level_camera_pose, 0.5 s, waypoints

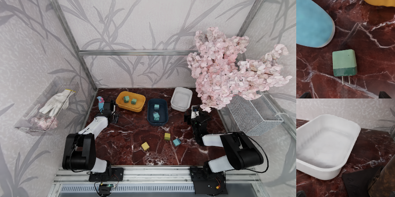R 333 760 492, 11 28 95, 98 -20 -5, 93. L -281 786 470, -24 81 53, 95 30 -2, 73. Camera 879, 0 77 64, 100 0 0
R583690373511528595598480495093 L430697368476581553595530498073

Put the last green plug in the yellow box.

L430698367477583551595530496072
